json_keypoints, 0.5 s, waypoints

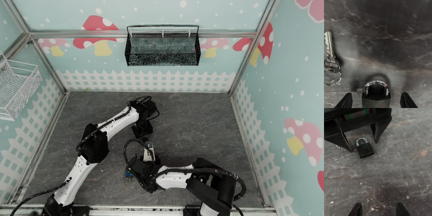R 253 -49 64, 80 5 -60, 6 -100 0, 39. L 383 -6 22, -5 -3 -100, 45 -89 1, 53. Camera -104 -107 893, 62 0 -78, 1 -100 1
{"right": {"points": [157.9, -54.8, 136.2, 251.7, -19.5, 63.8, 255.2, -78.5, 63.7]}, "left": {"points": [388.9, -2.2, 141.4, 399.8, -38.4, 21.8, 367.2, 26.6, 21.3]}}

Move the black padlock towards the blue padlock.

{"right": {"points": [157.5, -54.4, 137.2, 250.9, -18.2, 64.7, 254.8, -77.9, 64.6]}, "left": {"points": [387.6, -2.4, 138.9, 391.8, -39.1, 19.7, 362.2, 22.3, 19.2]}}
